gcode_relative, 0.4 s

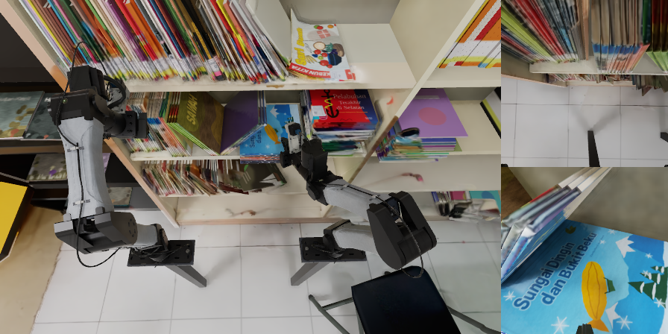R 330 -129 153, 88 38 -27, 39 -92 0, 0. L 274 323 294, 46 0 -89, 0 -100 1, 92. Camera -199 -5 896, 50 -1 -87, -2 -100 0

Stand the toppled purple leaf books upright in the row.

T1 G91 G1 X50.5 Y24.8 Z-12.2 A1.9 B-3.8 C5.3 S0.0
T2 G91 G1 X0.5 Y-9.2 Z-26.3 A7.6 B-7.0 C-13.1 S92.2
